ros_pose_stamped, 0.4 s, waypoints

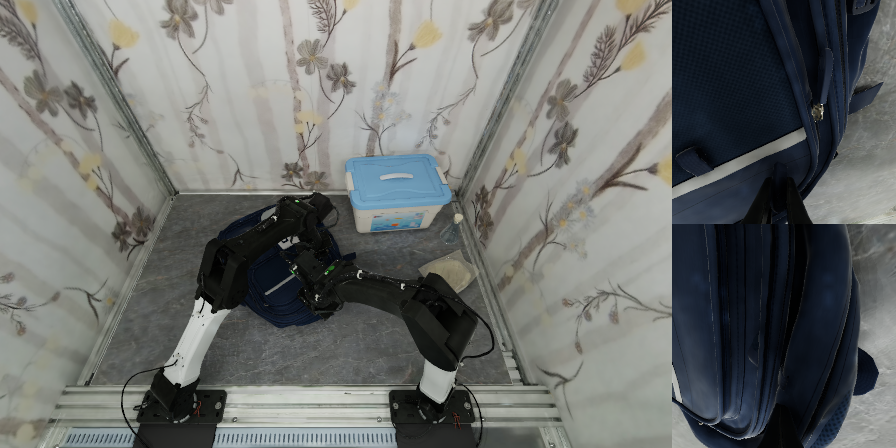R 239 -5 66, 19 25 -95, -60 -74 -31, 0. L 384 -26 66, -4 -28 -96, 31 -92 25, 12. Camera -134 -64 880, 63 -1 -77, 0 -100 1
right_pose: {position: {x: 0.2386, y: -0.0053, z: 0.0659}, orientation: {x: -0.931, y: 0.329, z: -0.048, w: 0.152}}
right_gripper: {position: 0.0000}
left_pose: {position: {x: 0.3843, y: -0.0264, z: 0.0665}, orientation: {x: 0.978, y: 0.155, z: -0.044, w: 0.135}}
left_gripper: {position: 0.0120}

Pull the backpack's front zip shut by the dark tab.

right_pose: {position: {x: 0.2317, y: -0.0148, z: 0.0591}, orientation: {x: -0.936, y: 0.326, z: -0.042, w: 0.128}}
left_pose: {position: {x: 0.4047, y: -0.0279, z: 0.0630}, orientation: {x: 0.970, y: 0.199, z: -0.006, w: 0.137}}
left_gripper: {position: 0.0076}
